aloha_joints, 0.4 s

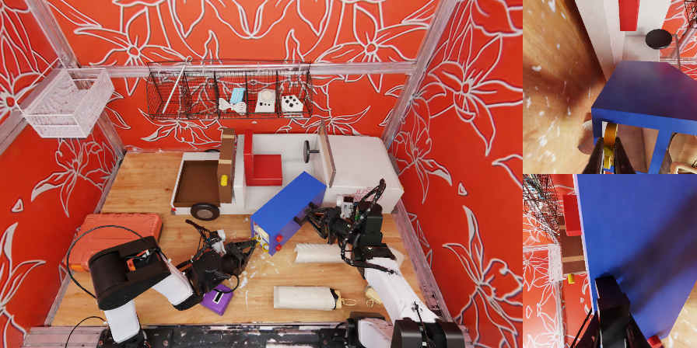R joints -2 61 27 9 -49 72, 303 -190 179, 62 73 -29, -20 -20 -96, 21. L joints -57 106 22 73 -12 -92, 255 -18 83, 70 -69 -20, 14 -15 98, 9. Camera -127 -54 874, 65 1 -76, 0 -100 -1
[-0.990, 1.855, 0.378, 1.267, -0.209, -1.603, 0.10, -0.043, 1.072, 0.480, 0.153, -0.858, 1.253, 0.23]

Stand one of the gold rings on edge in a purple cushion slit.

[-1.024, 1.541, 0.323, 0.824, -0.231, -1.478, 0.00, -0.043, 1.072, 0.480, 0.153, -0.858, 1.253, 0.00]
